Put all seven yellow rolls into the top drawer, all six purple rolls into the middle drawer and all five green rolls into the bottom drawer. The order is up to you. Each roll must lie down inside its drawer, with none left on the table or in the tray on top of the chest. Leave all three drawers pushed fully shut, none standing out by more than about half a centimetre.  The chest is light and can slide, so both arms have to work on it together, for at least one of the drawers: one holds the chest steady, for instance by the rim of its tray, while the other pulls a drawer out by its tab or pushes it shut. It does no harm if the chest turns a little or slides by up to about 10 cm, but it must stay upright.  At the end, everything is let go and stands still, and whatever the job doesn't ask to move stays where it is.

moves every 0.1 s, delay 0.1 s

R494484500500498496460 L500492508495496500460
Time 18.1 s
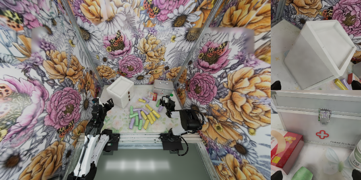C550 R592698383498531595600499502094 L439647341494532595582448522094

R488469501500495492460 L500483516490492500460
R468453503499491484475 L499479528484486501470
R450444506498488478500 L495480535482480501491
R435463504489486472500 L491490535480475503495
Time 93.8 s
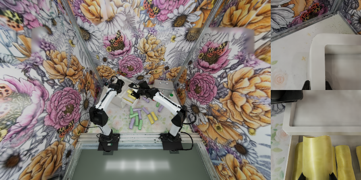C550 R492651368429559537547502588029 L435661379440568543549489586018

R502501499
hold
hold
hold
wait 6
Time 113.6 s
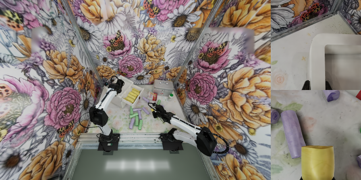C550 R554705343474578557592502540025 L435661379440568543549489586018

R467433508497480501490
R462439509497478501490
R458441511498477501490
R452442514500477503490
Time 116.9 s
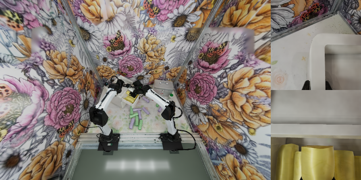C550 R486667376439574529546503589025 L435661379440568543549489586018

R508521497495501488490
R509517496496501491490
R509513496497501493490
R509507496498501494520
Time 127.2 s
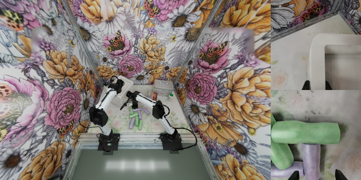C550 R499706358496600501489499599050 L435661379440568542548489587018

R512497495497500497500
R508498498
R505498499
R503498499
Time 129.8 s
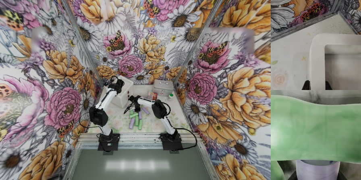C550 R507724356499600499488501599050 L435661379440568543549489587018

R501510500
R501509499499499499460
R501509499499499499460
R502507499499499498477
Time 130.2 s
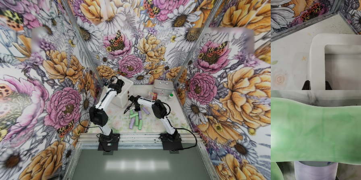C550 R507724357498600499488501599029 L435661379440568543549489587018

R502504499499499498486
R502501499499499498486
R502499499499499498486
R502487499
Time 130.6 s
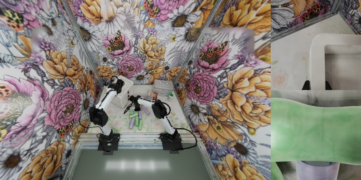C550 R507724357498600499487501599024 L435661379440568543549489587018

R502475499
R505462497499502499490
R508454494500504499490
R523444481500509499490
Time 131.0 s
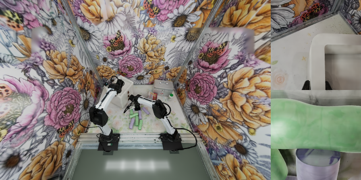C550 R507721357498600498487502599024 L435661379440568543549489587018

R534433471500514500490
R545440460501518500490
R550455453500521499490
R545491454499521498490
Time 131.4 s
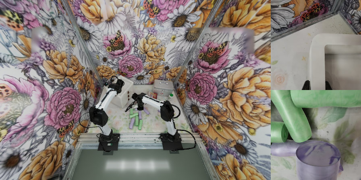C550 R517703348497600499498501600024 L435661379440568543549489587018

R537518459499521498490
R521541472500519499490
R506550483502517501490
R492542497505512504490
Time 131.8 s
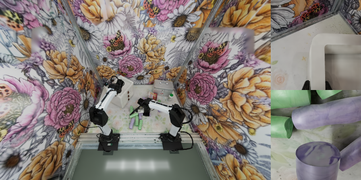C550 R532709333503600494517505598024 L435661379440568543549489587018

R487533504506508505490
R485524508505505505490
R488521506503502503490
R492514502
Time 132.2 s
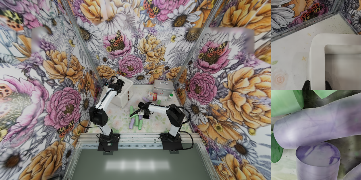C550 R532720333500600497525503597024 L435661379440568543549489587018

R494508501
R495504500
R496503499
R497503498
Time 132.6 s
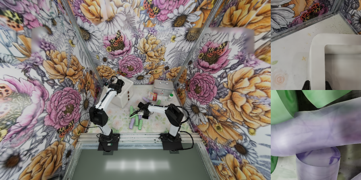C550 R531722334498600499525502597024 L435661379440568543549489587018

R497503497
R497502498
R498501498
hold
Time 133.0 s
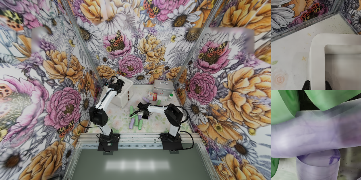C550 R530723333499600498525502597024 L435661379440568543549489587018

hold
hold
R499499501
hold
R499499501
hold
R499499501
R499499501
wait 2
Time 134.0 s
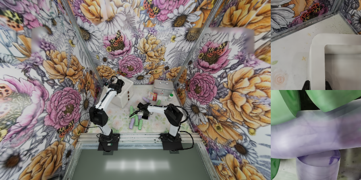C550 R530723333499600498525502597024 L435661379440568543549489587018

hold
hold
hold
R501499501500500500525
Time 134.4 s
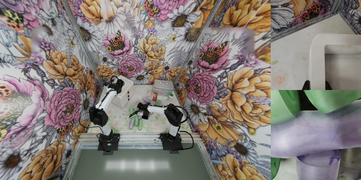C550 R530722333499600498525502597024 L435661379440568543549489587017

R501499501500500500525
R501498500500500500519
hold
R501487500
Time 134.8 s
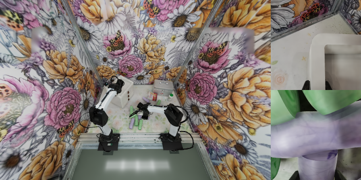C550 R530722333498600499525502597048 L435661379440568543549489587017

R501475500
R498466504502501502493
R497462506503502505493
R486462524508504515500
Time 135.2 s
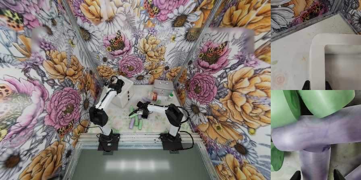C550 R528718334498600499525502597046 L435661379440568543549489587017

R474463542512506525500
R462465559516508535500
R453464570520509544500
R448463570522508547500
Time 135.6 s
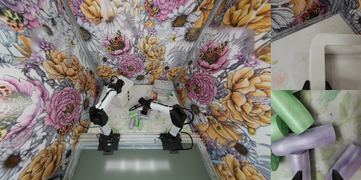C550 R522708346478597510532497595042 L435661379440568543549489587017

R448463566522507548500
R448462563520505547500
R448460563520505547500
R447467562518504545500
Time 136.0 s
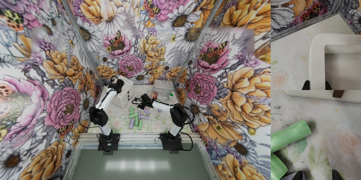C550 R509701364443576530542495591042 L435661379440568543549489587017

R449474558516503542500
R455480546514502535500
R461478537513501530500
R473470526512501523500
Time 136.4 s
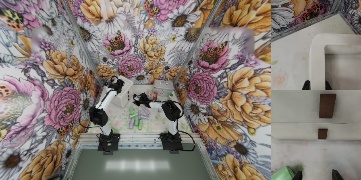C550 R496703379424552539547501588042 L435661379440568543549489587017

R483466519511500517500
R492469512508500512500
R495476509506500509500
R497482507505500507500
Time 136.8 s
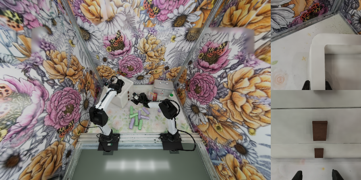C550 R491699383419540543548502588042 L435661379440568543549489587017

R498485506505500505500
R499488505504500504500
R499492503503500503500
R500495502
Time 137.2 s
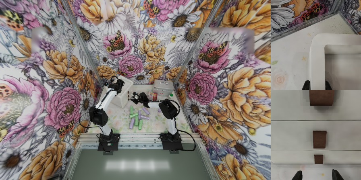C550 R490696384417536544547501588042 L435661379440568543549489587017

R501498501
hold
R502502500
R502502500
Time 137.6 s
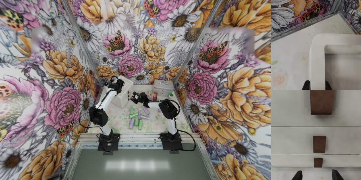C550 R490695384417533544547501588042 L435661379440568543549489587017

R502502500
R501502500
R501502499
R501503499
R501502499
R501502499
R492506505
R484509510
R478510514499501499500
R478510514
R480508508
R482506505
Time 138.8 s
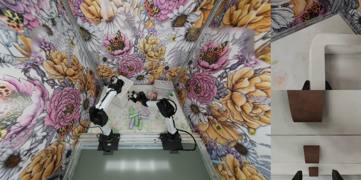C550 R486696390417533545548501588042 L435661379440568543549489586017

R485506503
R487506503
R489507502
R489506501
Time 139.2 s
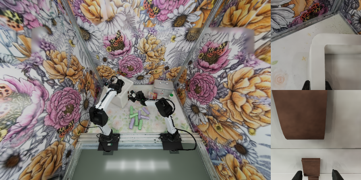C550 R482697391417533545548501588042 L435661379440568543549489586017

R490506500
R490505500
R490505500
R491505499
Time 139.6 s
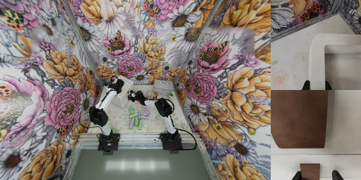C550 R481697392417534545548501588042 L435661379440568543549489587017

R491504499499500499465
R491503499500500499465
R493501501500501499482
R496500500500502499488
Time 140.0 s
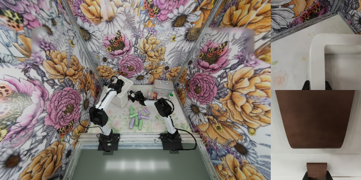C550 R480697391417534543547502588020 L435661379440568543549489587018

R497500500500502499488
R499499501500502499488
R505499497
R512499494
R520500489
R524500485
R531499480
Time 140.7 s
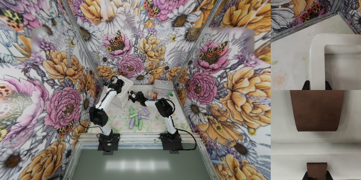C550 R483698389417534544548501588020 L435661379440568543549489587018

R536499478
R541498475
R542497475
R541497475
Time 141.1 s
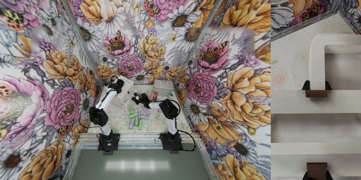C550 R495698382418535545549501587020 L436661379441568543549489586017

R540496476
R534496480 L498499500
R528495483 L498499500
R521495487 L498499500
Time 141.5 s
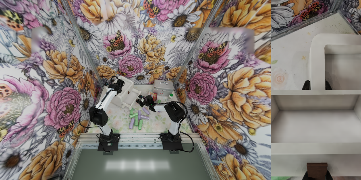C550 R506698376418536545549501587020 L436661379441568543549489586017

R517494489
R511494493
R506494496
R503494498
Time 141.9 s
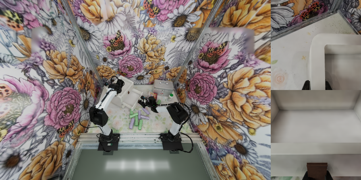C550 R512698372418536545548501587020 L436661379441568543549489586017

R502494498
R502494498
R502494498
R501494498
R500494499
R499494499
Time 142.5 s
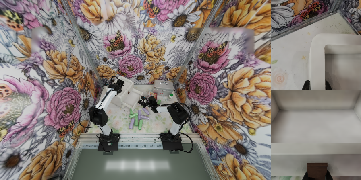C550 R513698372418536545548501587020 L436661379441568543549489586018

R499494500
R499495500
R498495500
R498495500 L499499501
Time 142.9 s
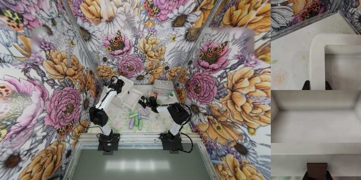C550 R513698372418537545548501587020 L436661379441569543549489586018

R498495500
R498495500
R498495500
R498495501
R498495501
R498496500
R498496501
R499495501501499502509
R499495501
R499494500501499502514
R499495500502499501514
